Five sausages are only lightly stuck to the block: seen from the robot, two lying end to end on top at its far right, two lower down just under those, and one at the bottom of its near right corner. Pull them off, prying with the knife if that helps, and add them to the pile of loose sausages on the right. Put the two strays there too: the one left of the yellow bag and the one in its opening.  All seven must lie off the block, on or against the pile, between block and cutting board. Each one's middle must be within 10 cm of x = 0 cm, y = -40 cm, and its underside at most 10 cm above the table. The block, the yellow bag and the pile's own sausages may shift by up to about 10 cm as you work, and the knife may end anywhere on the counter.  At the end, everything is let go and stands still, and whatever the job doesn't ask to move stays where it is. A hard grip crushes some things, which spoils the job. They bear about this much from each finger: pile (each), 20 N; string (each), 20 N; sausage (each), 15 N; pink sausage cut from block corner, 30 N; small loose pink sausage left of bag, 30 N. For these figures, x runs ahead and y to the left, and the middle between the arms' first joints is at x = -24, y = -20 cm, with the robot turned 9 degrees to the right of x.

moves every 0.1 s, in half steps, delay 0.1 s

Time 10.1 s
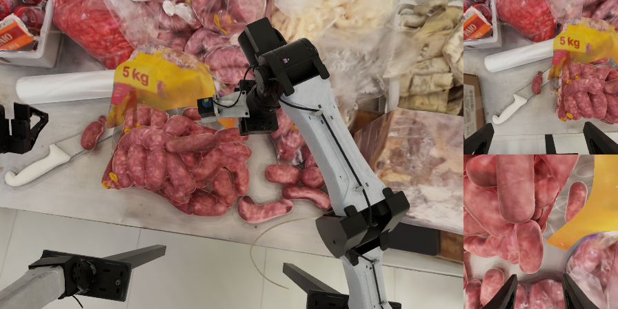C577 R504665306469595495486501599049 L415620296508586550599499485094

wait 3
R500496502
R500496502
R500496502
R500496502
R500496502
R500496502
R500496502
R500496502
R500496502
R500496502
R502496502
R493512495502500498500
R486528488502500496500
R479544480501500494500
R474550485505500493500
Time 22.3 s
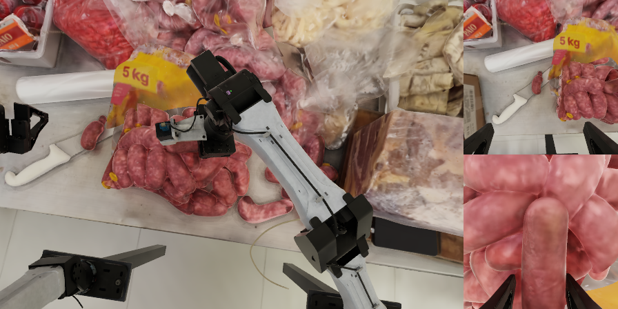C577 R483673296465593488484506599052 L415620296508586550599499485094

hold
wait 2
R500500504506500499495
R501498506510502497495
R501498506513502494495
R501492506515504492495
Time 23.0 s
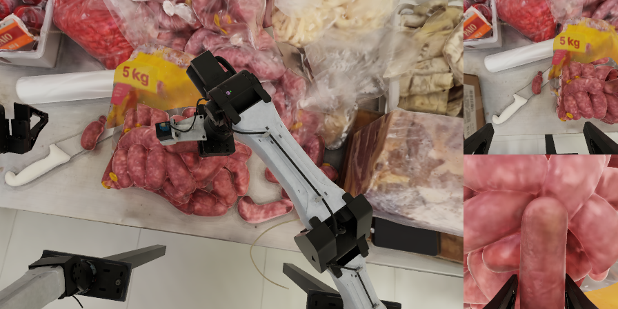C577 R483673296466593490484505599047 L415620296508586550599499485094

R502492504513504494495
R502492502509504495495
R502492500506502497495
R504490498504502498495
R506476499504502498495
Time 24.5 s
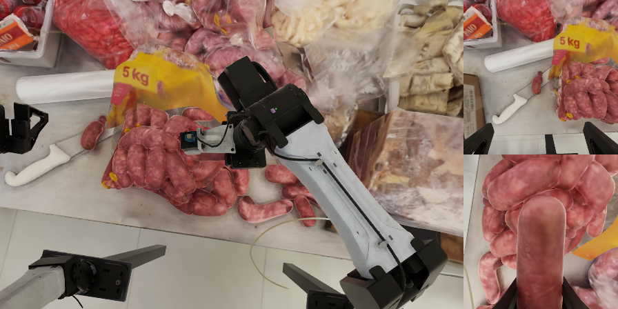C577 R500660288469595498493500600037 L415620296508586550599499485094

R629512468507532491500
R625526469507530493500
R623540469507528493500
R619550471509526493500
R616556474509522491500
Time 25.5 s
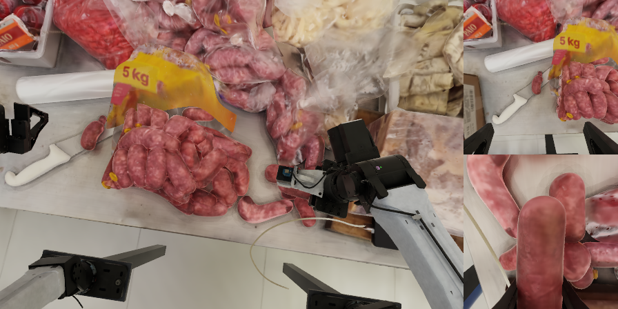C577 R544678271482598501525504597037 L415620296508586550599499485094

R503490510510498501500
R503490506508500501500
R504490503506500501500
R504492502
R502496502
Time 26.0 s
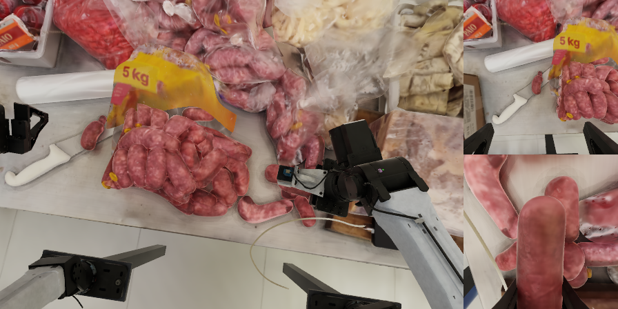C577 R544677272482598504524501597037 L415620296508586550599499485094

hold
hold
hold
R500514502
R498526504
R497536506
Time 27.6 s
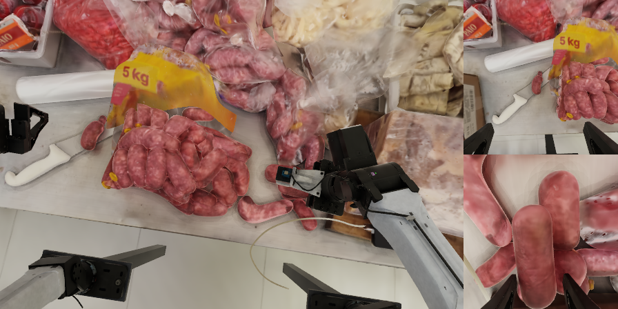C577 R544683273481598507524498597050 L415620296508586550599499485094

R438440534494512513500
R398452553490520519508
R370470554485524526508
R360480557481528526500
R356480562483530528500
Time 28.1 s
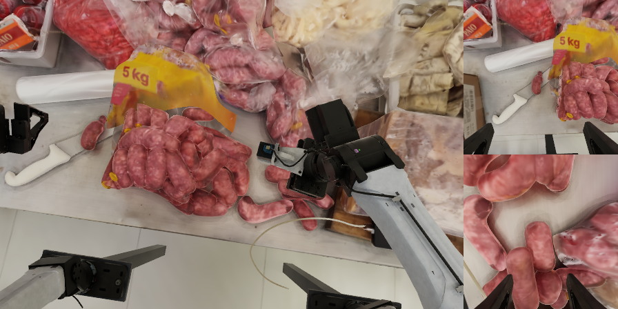C577 R527674285474596507530501595058 L415620296508586550599499485094

R378478553485526524500
R400482540487522522500
R440490519488516516500
R468496504489512509500
R482500498491508507500
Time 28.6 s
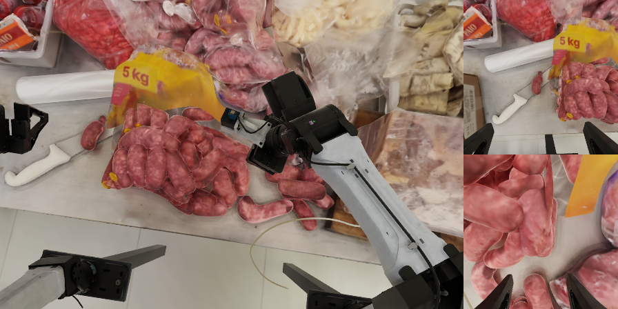C577 R512671293465594507540508591058 L415620296508586550599499485094

R484500498493504505500
R484500498495502505500
R486500500495500505500
R488500497
R492500499
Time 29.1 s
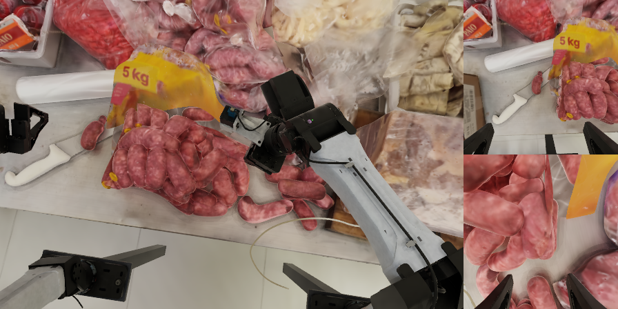C577 R510671293464593506542511590058 L415620296508586550599499485094

R496500498
hold
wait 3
R494516501
R490530501
R482550504
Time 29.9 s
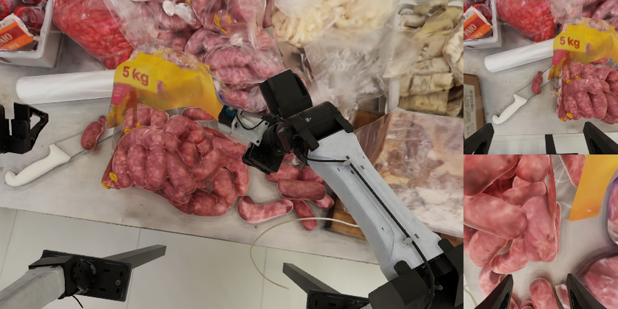C577 R509671293463593504541512590058 L415620296508586550599499485094

R482568504
R484570504
R485560506
R485544510
R487536510506502499500
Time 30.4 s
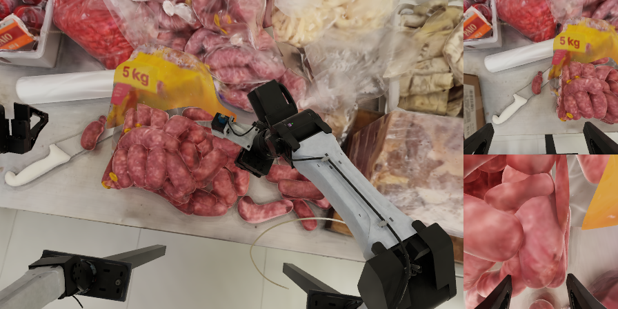C577 R506682293463593503541514590058 L415620296508586550599499485094

R495530505504502500495
R500526498502502498495
R503522496500502496495
R503520496500502496495
R503520496500502496495
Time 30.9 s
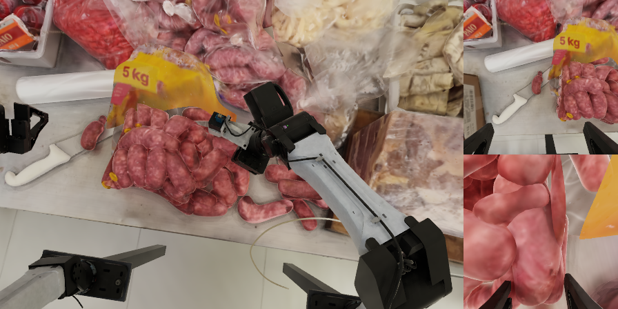C577 R504683294462592505541512590051 L415620296508586550599499485094

R506522497500502496495
R506520499502500496495
R506522499502500496495
R506522501502500496495
R506522503503502494495
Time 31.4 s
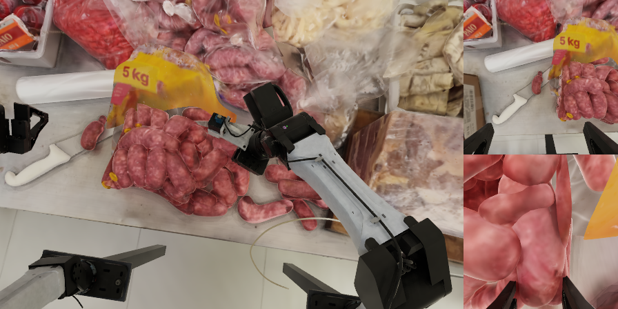C577 R503683293461592504541514590043 L415620296508586550599499485094

R514516502503502494495
R522510501503502494495
R528506501503502494507
R536502500503502494500
R548494496503500494500
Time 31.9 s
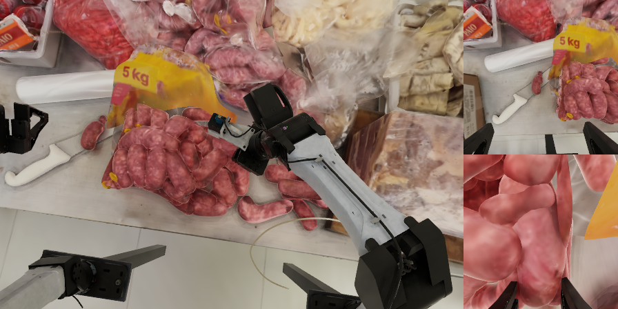C577 R503683293460592504541514590041 L415620296508586550599499485094

R562486495501500494500
R574472493501500492500
R585458490503500490500
R601438472501504478500
R619422453500508468500
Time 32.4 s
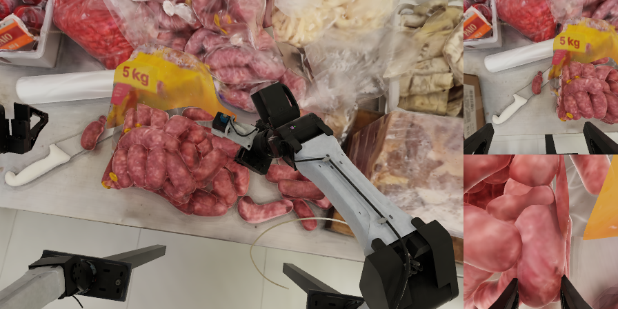C577 R504681294455589505539515591041 L415620296508586550599499485094

R635444403488518449500
R629468369480524438500
R610482348478522438500
R602486341479520440500
R592488364482518450500
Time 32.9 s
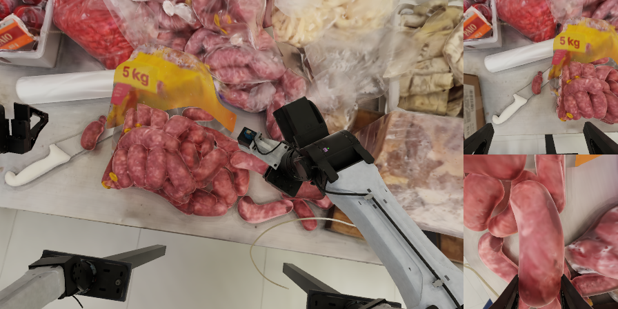C577 R523672280481598507552504585041 L415620296508586550599499485094

R586494375478516454500
R564498412482510466500
R545494454493508479500
R530488484503506490500
R521486491505504493500
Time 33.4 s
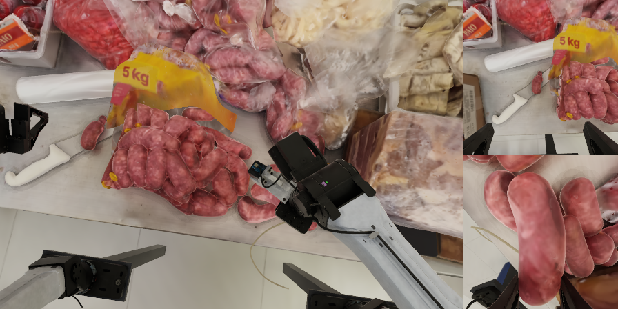C577 R533672263501600497558502581041 L415620296508586550599499485094

R519486494503502496500
R517488494503502496500
R515490494
R512494497
R506498499
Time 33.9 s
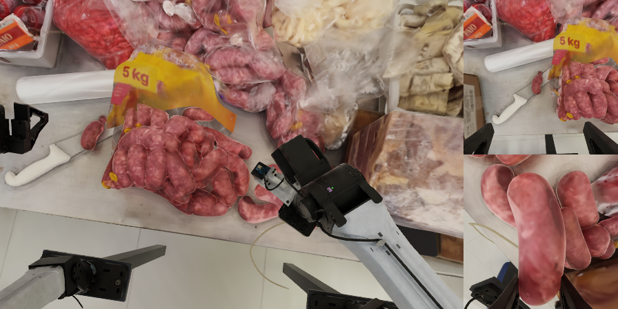C577 R534671263503600499559499581041 L415620296508586550599499485094

hold
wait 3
R496516500498490496500
R494530501495482493500
R494544503493478489500
R494554503493474489500
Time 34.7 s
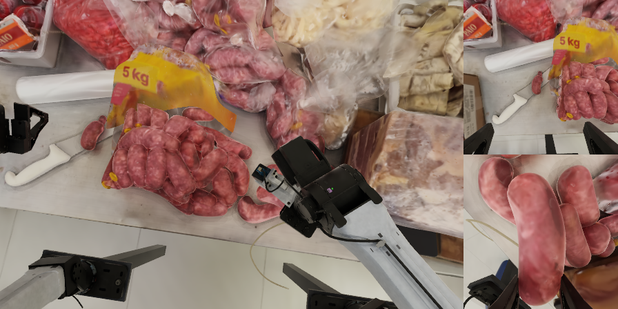C577 R535672262507600497556499583041 L415620296508586550599499485094

R493550505495480493500
R493540507500486496500
R495528505500490498514
R496522500498492498500
R496518498498492498500
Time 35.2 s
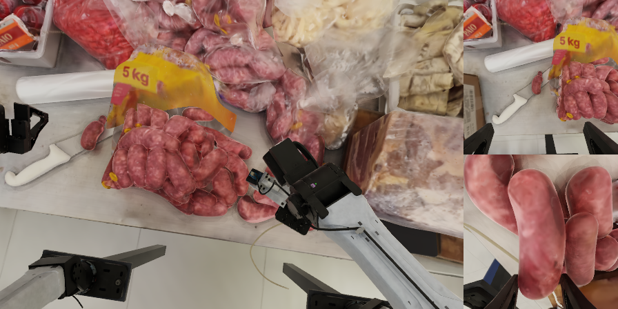C577 R535678263509600497551498586050 L415620296508586550599499485094

R494516501498494498500
R494492501496494498500
R492470501496494498500
R469456530503494510500
R447454559511494521500
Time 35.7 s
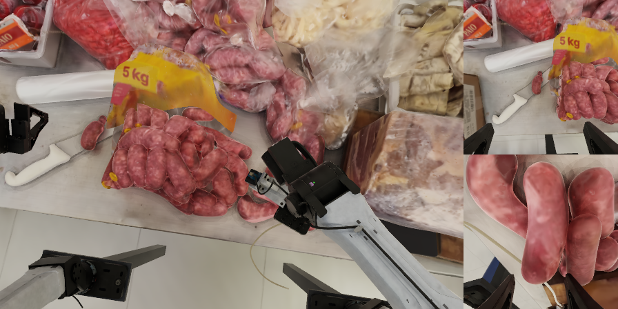C577 R533675264508600498549498587054 L415620296508586550599500485094

R424474588514492535495
R408494606517490542495
R396502621520490548500
R385500631522490550500
R395494615522490546500
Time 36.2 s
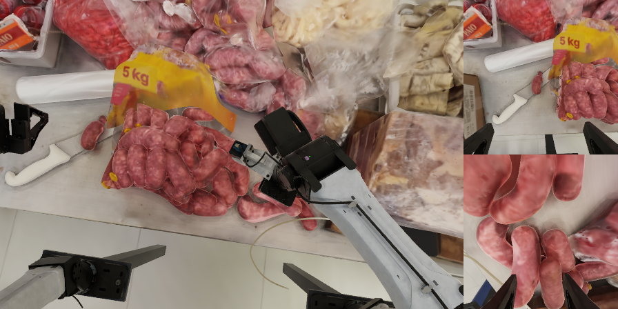C577 R521673280491599506547499588050 L415620296508586550599500485094

R409492598519492540500
R441490562514494529500
R460490539508494519500
R475490523506496513500
R480492519503496512500
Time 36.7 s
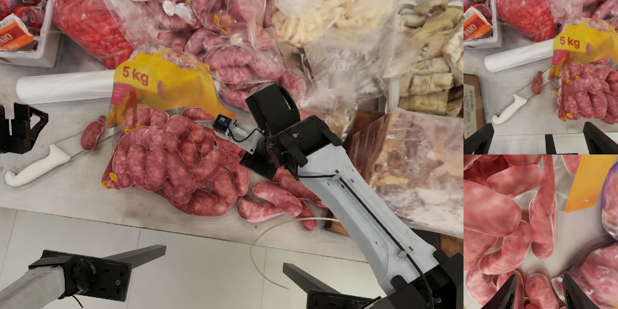C577 R511673292476596513545499589050 L415620296508586550599500485094

R482494516503496510500
R484494516503498508500
R488496514503498508500
R491498509
R497500504
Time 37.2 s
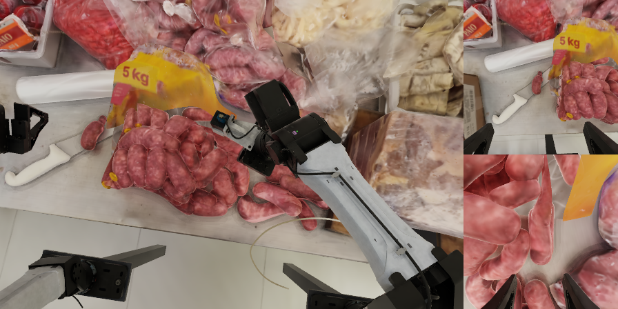C577 R509673294472595514544500590050 L415620296508586550599500485094

hold
hold
hold
hold
R494520503
R487540508
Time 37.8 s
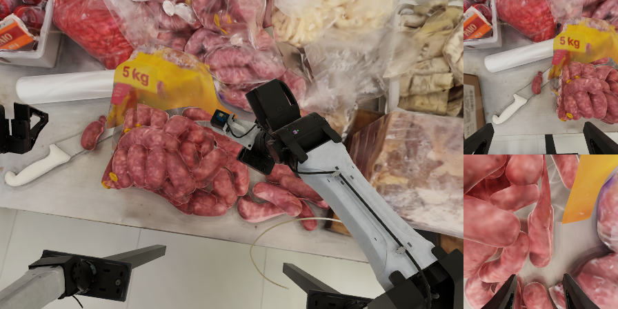C577 R508673294470594514543500590050 L415620296508586550599500485094

R479564511
R477582511
R477584507
R475578507
R477562507
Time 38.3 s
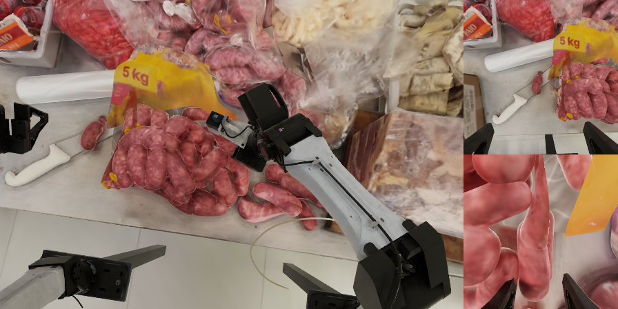C577 R505686298471595513543501590050 L415620296508586550599500485094

R480550504
R490532499502502498495
R489524495500502498495
R491520491500500498495
R493518491500502498495
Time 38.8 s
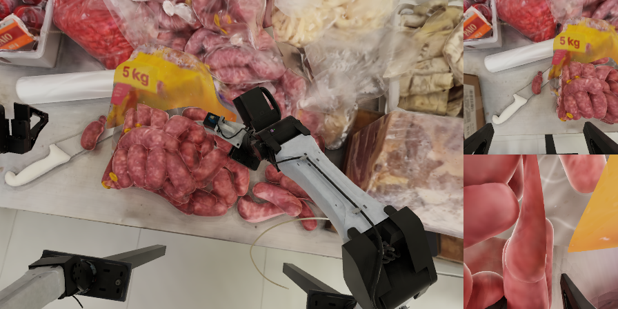C577 R503690299470594515543499590045 L415620296508586550599500485094

R493518491500502498495
R493520493500502498495
R495518495500502498495
R496516497502500498495
R496516498502500498495
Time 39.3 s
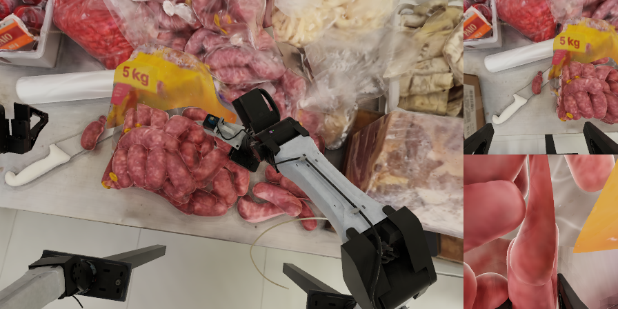C577 R503691298470594514544501590035 L415620296508586550599500485094

R496514500502500496495
R504510503502500498495
R511506507502500498495
R524500511502500498508
R536496518
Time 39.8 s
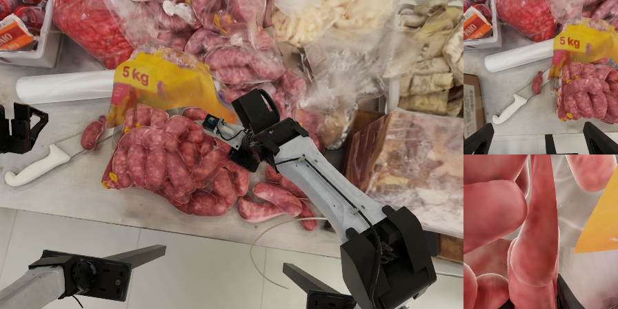C577 R503691298470594514544501590032 L415620296508586550599500485094

R547484521
R561474525
R575442521503500494500
R590410515503500492500
R631398498505474489500
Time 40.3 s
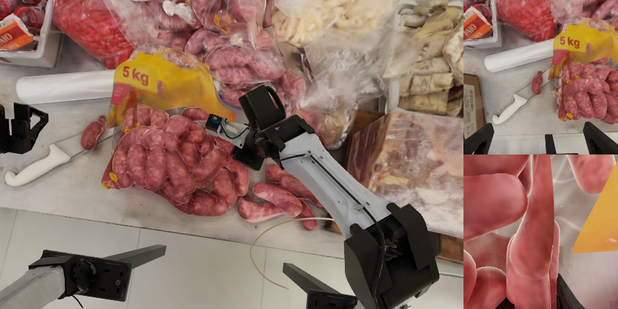C577 R504690299465593511538504592032 L415620296508586550599500485094

R669390478507450489500
R674398455510426497500
R650424427504408502500
R619458421500414498500
R597476422496426498500
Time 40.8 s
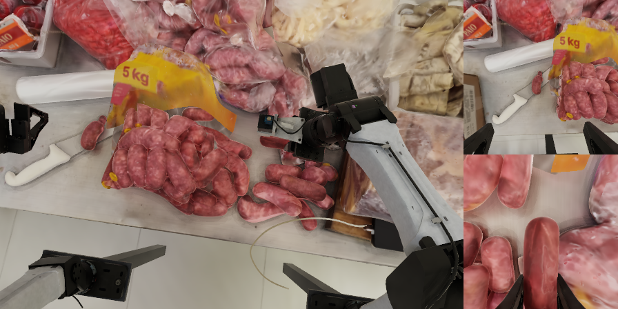C577 R534678299468595506513498599032 L415620296508586550599500485094

R553478435494448503500
R520474449497464504500
R503470459497480504500
R500470466497488504500
R500470468495494505500
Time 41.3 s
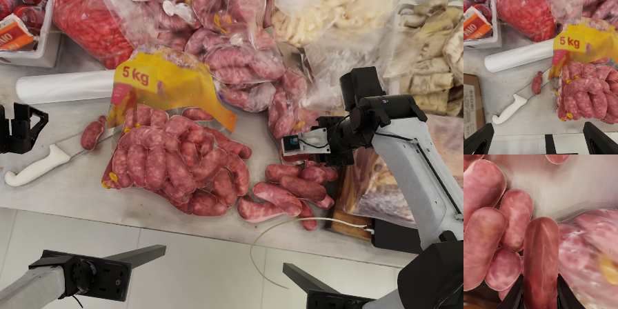C577 R544678294469595498488498599032 L415620296508586550599500485094

R500470468495496505500
R501474472495498505500
R500482480
R500494486
R501502494
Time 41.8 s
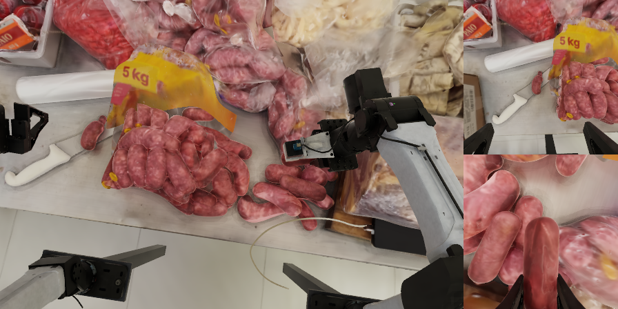C577 R543674290467594496484499599032 L415620296508586550599500485094

R502504498
R502504502
R502504504
R502504504
R500504504
R500502502
R500502502
R500502502
R500502502
hold
R500502502
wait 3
R502516500500508500500
R504528498500518500500
R504536498500522500500
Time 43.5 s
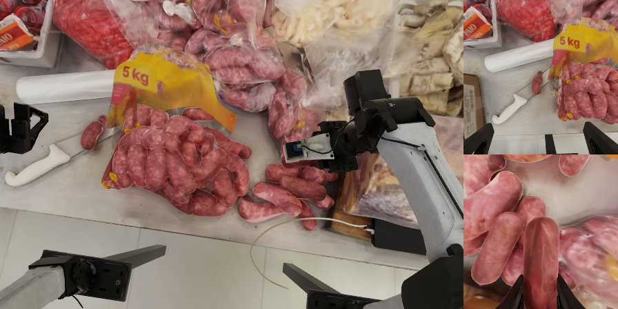C577 R543676289467594495486501599032 L415620296508586550599500485094

R502528504504524500500
R502514514508518501500
R500510516510512501500
R500506514508506499514
R501502510506504499500
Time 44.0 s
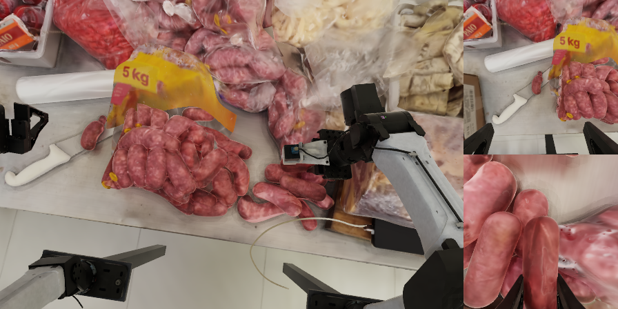C577 R544683288466594497496502600035 L415620296508586550599500485094

R501498508
R502498504
R504474500
R508450497
R481436474514502496500
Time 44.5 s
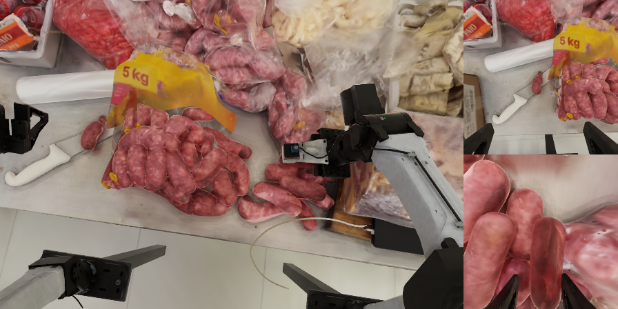C577 R544683289466594498497501600046 L415620296508586550599500485094

R450426452527506493500
R414440422541508491500
R391458419551510488500
R391474429555518487500
R391474447561526489500
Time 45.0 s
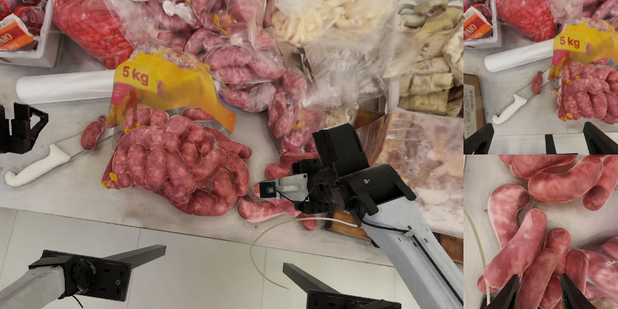C577 R529673271469594513493484598046 L415620296508586550599500485094

R392476457566532492500
R390474461570536494500
R400490476578538497500
R408504489587542500500
R427528509597544498500
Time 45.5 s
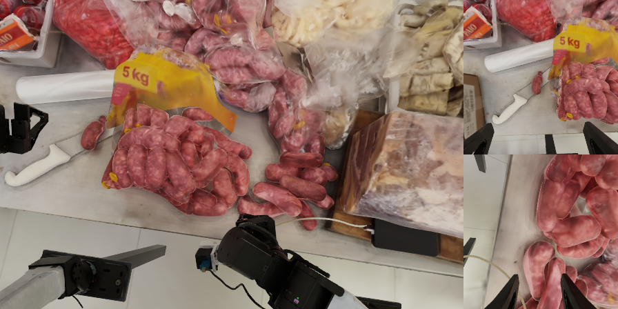C577 R504674251477586545489452587046 L415620296508586550599500485094

R434532520607542501500
R445522531606538507500
R450508532600532514500
R466478532575526519500
R477458529551520522500
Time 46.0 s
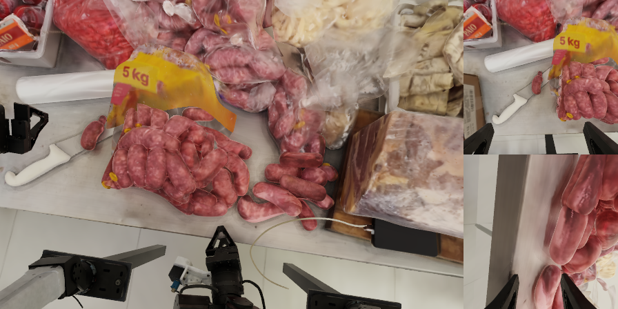C577 R494690249494555584488416554046 L415620296508586550599500485094

R482454520531512522500
R484460516523510519500
R486468514518508514500
R489472511516506512500
R491476509513506508500
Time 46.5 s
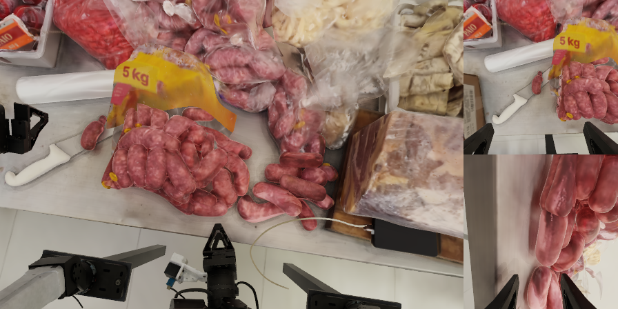C577 R492687251494543590496410543046 L415620296508586550599500485094

R495484507511504505500
R498492504506502501500
hold
hold
R502504500
